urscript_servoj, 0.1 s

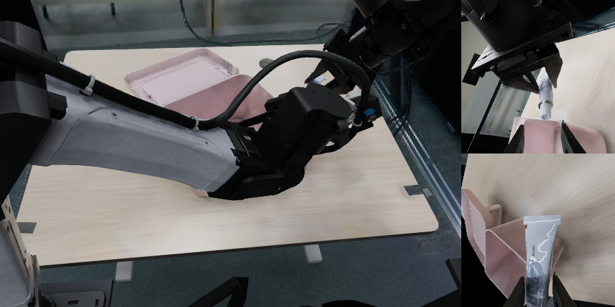R joints 41 107 92 -45 -7 78, 341 -73 173, 29 44 -85, -49 -70 -53, 26. L joints -71 106 64 19 -44 40, 269 -30 195, 88 -40 -27, -43 -41 -80, 36. Camera -119 136 566, 61 -8 -79, -7 -100 4
servoj([0.7157, 1.8673, 1.6033, -0.7798, -0.1304, 1.3640]) # right
rq_move(183) # right
servoj([-1.2465, 1.8436, 1.1096, 0.3349, -0.7684, 0.6985]) # left
rq_move(155) # left

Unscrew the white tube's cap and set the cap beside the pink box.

servoj([0.7112, 1.8600, 1.6132, -0.7822, -0.1337, 1.3582]) # right
rq_move(197) # right
servoj([-1.2251, 1.8679, 1.1268, 0.3497, -0.7344, 0.7161]) # left
